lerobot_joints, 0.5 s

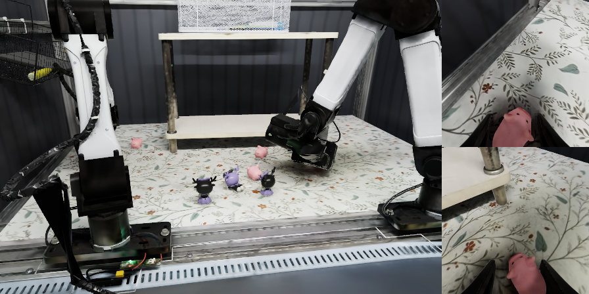R joints 47 108 40 -10 60 78, 296 -198 21, 69 -52 -50, -61 -79 -2, 54. L joints 12 112 46 23 -16 -15, 426 449 15, 62 44 -65, 57 -82 -1, 55. Camera -445 175 364, 92 -12 -37, -13 -99 0
{"right_j1.pos": 46.9, "right_j2.pos": 108.1, "right_j3.pos": 39.7, "right_j4.pos": -9.6, "right_j5.pos": 60.1, "right_j6.pos": 77.8, "right_grip.pos": 58, "left_j1.pos": 11.8, "left_j2.pos": 112.0, "left_j3.pos": 46.5, "left_j4.pos": 22.8, "left_j5.pos": -16.5, "left_j6.pos": -15.0, "left_grip.pos": 59}

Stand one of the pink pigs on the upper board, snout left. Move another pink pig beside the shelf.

{"right_j1.pos": 46.4, "right_j2.pos": 108.0, "right_j3.pos": 38.4, "right_j4.pos": -9.0, "right_j5.pos": 59.6, "right_j6.pos": 77.1, "right_grip.pos": 35, "left_j1.pos": 11.8, "left_j2.pos": 111.9, "left_j3.pos": 45.9, "left_j4.pos": 23.8, "left_j5.pos": -16.5, "left_j6.pos": -15.0, "left_grip.pos": 36}
